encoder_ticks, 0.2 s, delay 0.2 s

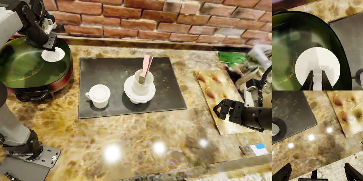R joints -12 78 98 -83 -6 -10, 281 -348 306, 47 2 -88, 1 -100 -2, 93. L joints 15 102 98 -65 3 7, 398 406 196, 36 4 -93, 13 -99 0, 16. Camera 2 -4 710, 53 -2 -85, 25 -95 18
1915,2930,3165,1099,1976,1932,93,2218,3208,3162,1306,2081,2129,16

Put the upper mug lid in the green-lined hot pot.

1915,2930,3165,1099,1976,1932,93,2262,3266,3145,1418,2071,2102,0
